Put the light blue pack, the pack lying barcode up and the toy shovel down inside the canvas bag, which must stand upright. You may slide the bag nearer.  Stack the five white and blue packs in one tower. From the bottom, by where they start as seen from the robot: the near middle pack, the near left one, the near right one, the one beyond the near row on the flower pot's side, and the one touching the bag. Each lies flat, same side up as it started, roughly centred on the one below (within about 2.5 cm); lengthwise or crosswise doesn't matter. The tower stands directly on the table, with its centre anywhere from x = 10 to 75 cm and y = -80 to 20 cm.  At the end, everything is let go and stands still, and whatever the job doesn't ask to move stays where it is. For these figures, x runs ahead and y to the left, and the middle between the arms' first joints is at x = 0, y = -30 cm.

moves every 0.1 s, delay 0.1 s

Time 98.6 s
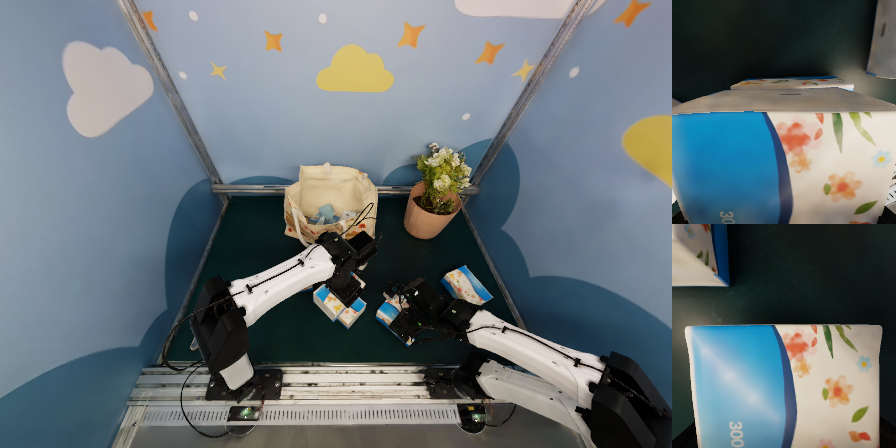C550 R554690310472592528569500572094 L506666322505599509572502431081

L511511504502501495490
L508514501501501497490
L507512501500501497490
L507511501500501497490
L507510500
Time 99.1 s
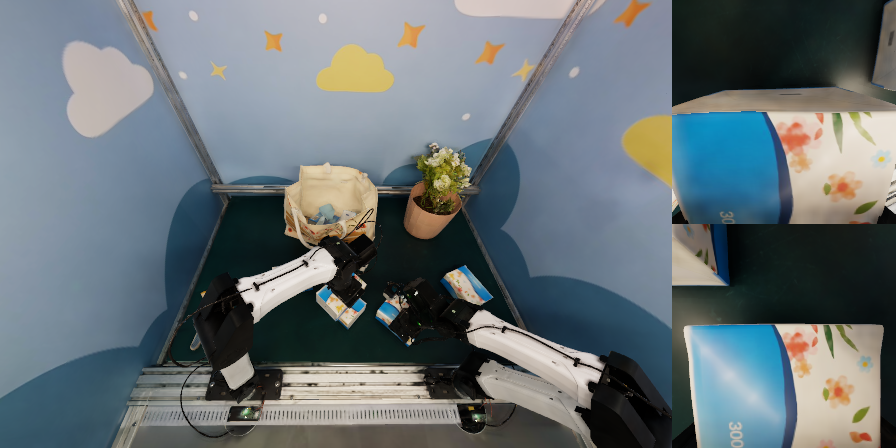C550 R554690310472592527569500572094 L507670322506599509572502431081

L506510499
L505510499
L504510498499500499490
L504509498
L504506498
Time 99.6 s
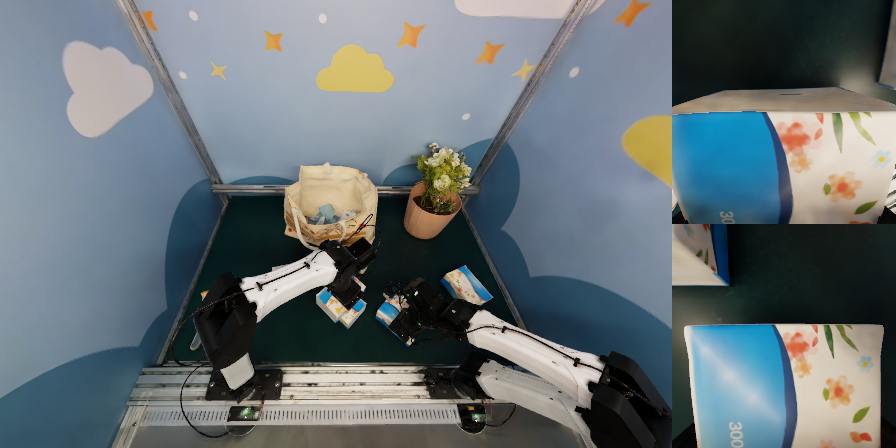C550 R554690310472592527569500572094 L507673322506599509572502431081

L504504498
L505502499
L505502499
L505502499
L505502499
L504502499
L503501498
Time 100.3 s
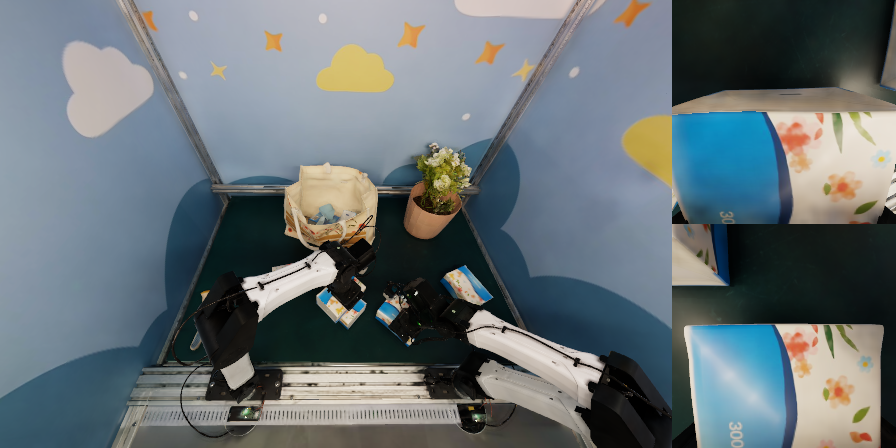C550 R554690310472592527569500572094 L507674322507599509572502431081

L502501498
hold
hold
hold
R500500500500500500491 L500500499500500500515
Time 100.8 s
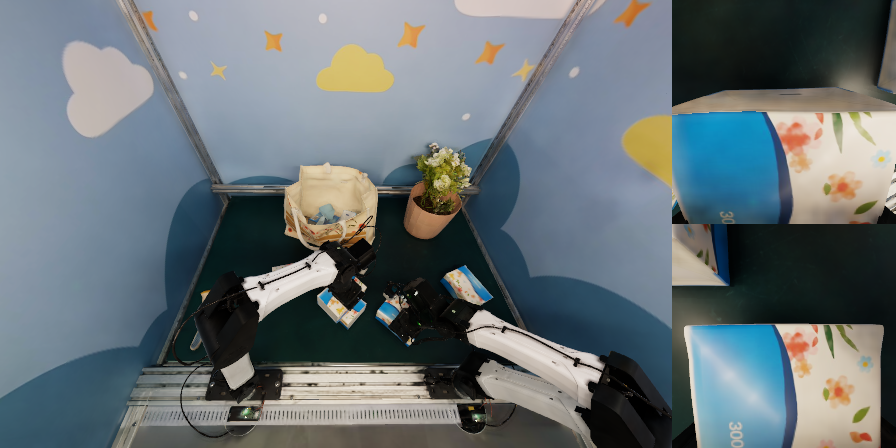C550 R554690310472592527569500572092 L508675322507599509572501430082

R500500500500500500491 L500500499500500500515
R500500500500500500482 L500500499500500500510
R501500500500500500482
R501500500500500500482 L496490497498500502500
R500500500500500500482 L493481494497500503500
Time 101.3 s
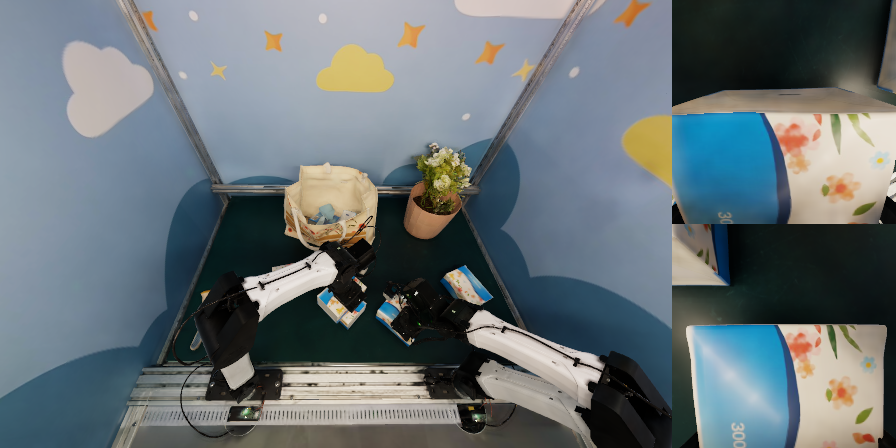C550 R554690310472592527569500572080 L508675322508599509572501431094

R504490496498500498491 L493467495497500503500
R508481492496500496491 L494458496498500503500
R508464496496500497491 L495452497499502501500
R505451505499500498490 L495451496500504500500
R503447517502501500490 L488463500500508497500
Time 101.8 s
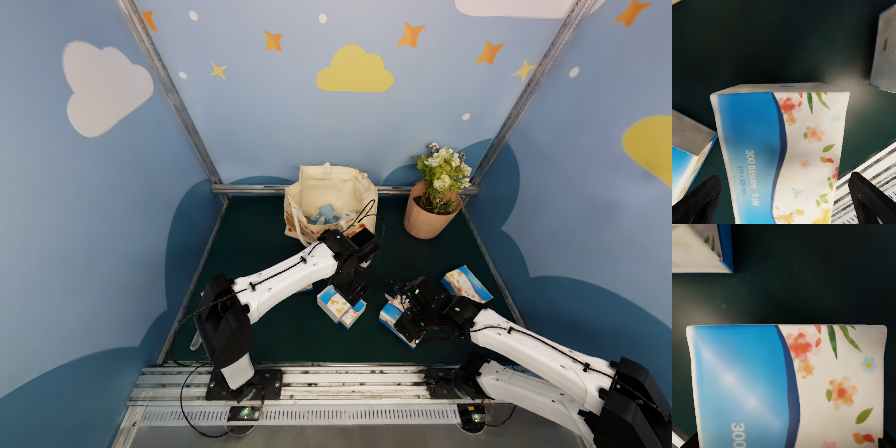C550 R556683309475594524570500572080 L508660322508599509572500430094

R505452522503502500490 L482474504501512495500
R508458523503502499490 L478480508502515493500
R505461523502502499490 L470484512504516491500
R502459525502503499490 L466489513505517489500
R500457527503504500490 L464494514506518488500
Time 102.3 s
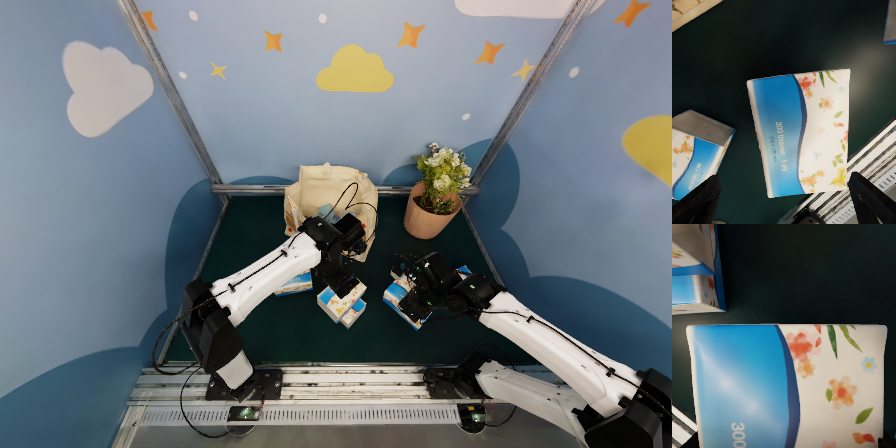C550 R557667319477593529574497568080 L499656325515599506563495423094

R500467520503503500490 L477492512506516490500
R494468516503503500490 L480492513508517489500
R487467513502502500490 L479493513508518488500
R480460518503504501490 L470496514508518487500
R483467514504503502490 L477492512508514489500
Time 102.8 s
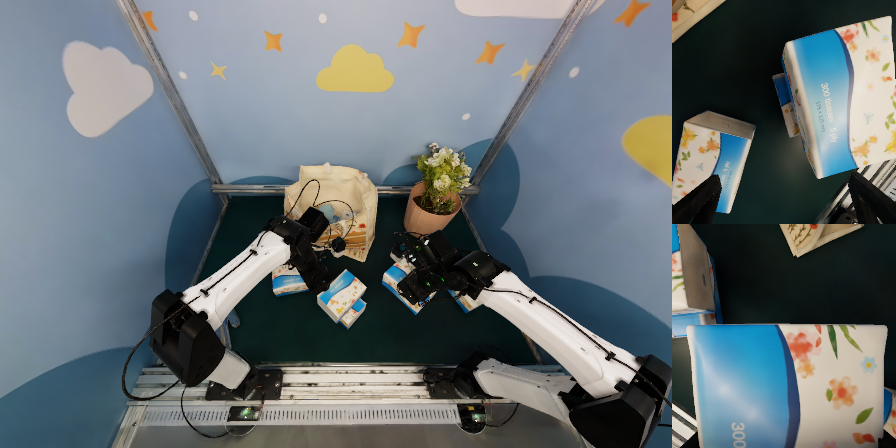C550 R553655326478592532576496565080 L485659330526596506552491415094

R478473508503503502490 L480493510510516488500
R473478503 L480496509511517488500
R462475504501502502490 L472499510511517487500
R471477506502502503490 L479496510510514489500
R471482503501502503490 L482496508512515488500
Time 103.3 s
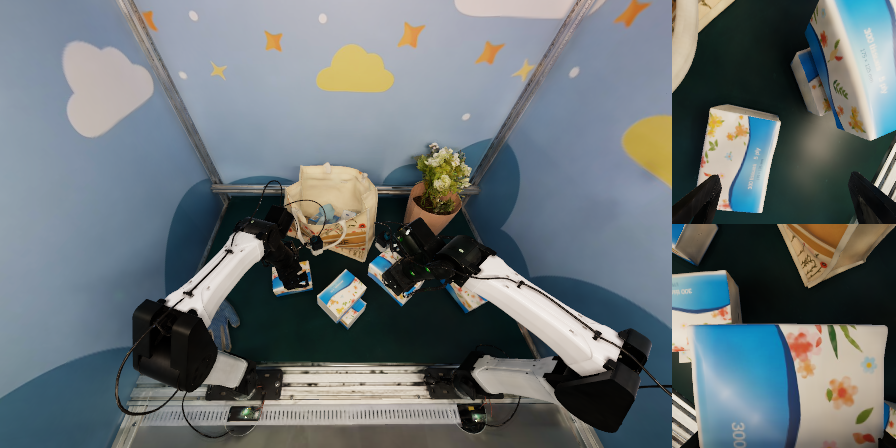C550 R540648328476592532575496566080 L472662335537593508542491410094

R469486499 L481498507513517487500
R459487497500500502490 L474502507513518486500
R467488498 L480498507512515489500
R469488499501501502490 L483500508512514490500
R467489499501501502490 L483505508510513490500
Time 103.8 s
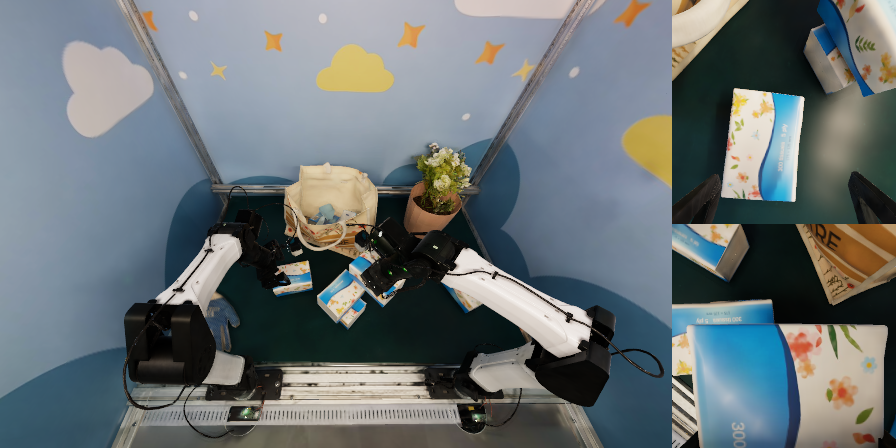C550 R528647325475592529573498568080 L462664337548587512530497405094

R458489498501500502490 L475511509508511489500
R466491498 L480509508507508491500
R468496499501500502490 L490510506506507492500
R467498500502500503490 L498511504505505493500
R462499500502499503490 L499512505503503493500
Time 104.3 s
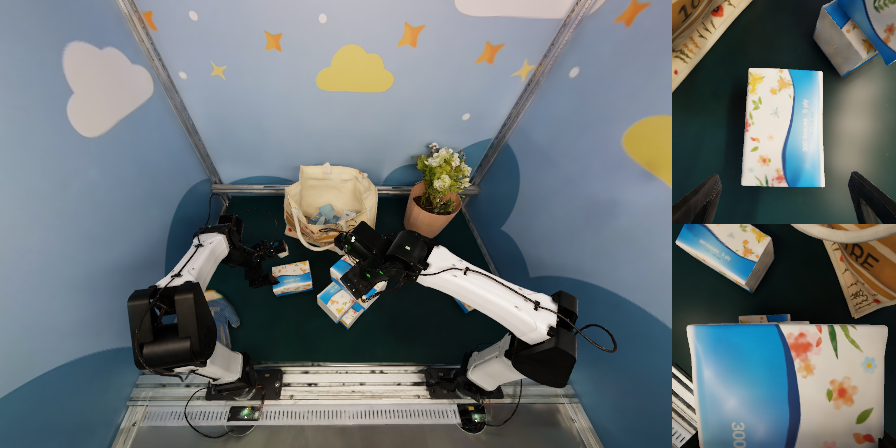C550 R514647323475593527571499571080 L453670340555582513524500403094

R468507501503499504490 L499509503501501495500
R476512505504500505490 L500502501501500496500
R487515507504501505490 L502497500501501496500
R493517507503502503490 L502496499501501496500
R495514505503501503490 L502495499501501496500
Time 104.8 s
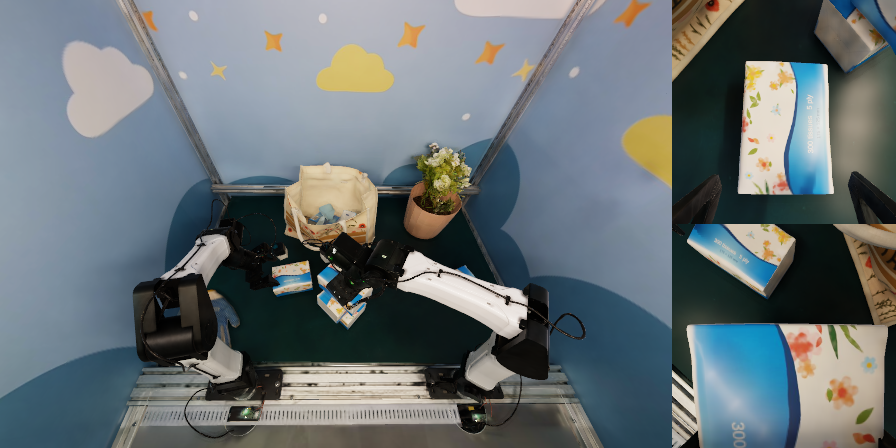C550 R508656321475593525569499572080 L452673341557581513524499403094

R495510505503501503490 L502495499501501497500
R495504505503501503490 L502496499501501497500
R498500503502501502490 L502496499501501497500
R498497503 L502496499501501497500
R498496503 L501497499
